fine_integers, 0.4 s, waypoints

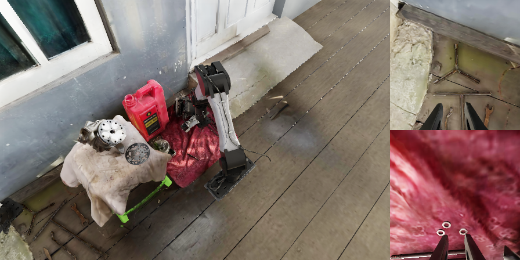R 334 -449 23, -1 0 -100, 98 -17 -1, 22. L 449 408 181, 45 17 -88, 35 -94 -1, 29. Camera -120 -17 1014, 39 -34 -85, -66 -75 -1
33359,-44907,2253,-24002,-20131,138,2189,44852,40778,18064,-29101,-5155,-7439,2927

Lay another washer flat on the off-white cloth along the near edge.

34076,-45152,1166,-24029,-20295,48,2178,44851,40779,18064,-29094,-5173,-7439,3000
